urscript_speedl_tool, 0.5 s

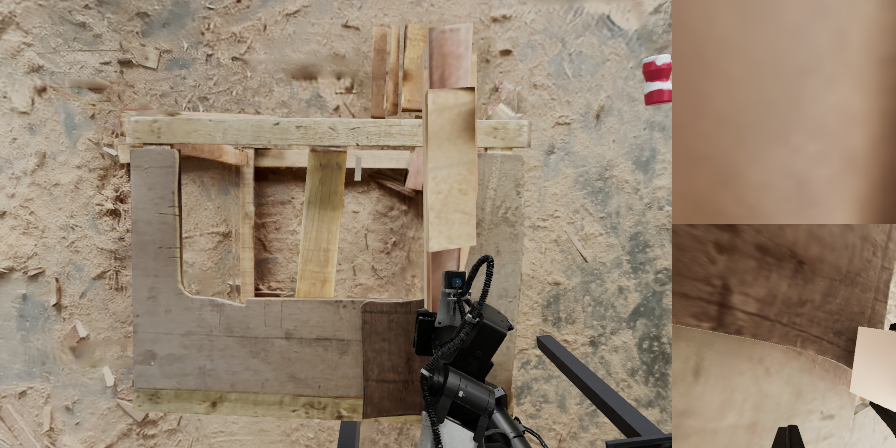R 155 866 -332, -38 78 49, -18 -58 79, 0. L 119 874 -228, 0 98 20, 100 1 -6, 57. Camera 1645, -8 99 -8, 100 8 0

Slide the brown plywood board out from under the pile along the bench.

speedl(in_tool([0.007, -0.008, 0.022, 0.00, -0.05, -0.04]), a=5) # right
rq_move(255) # right
speedl(in_tool([0.010, -0.001, -0.024, 0.00, -0.08, 0.00]), a=5) # left
rq_move(213) # left
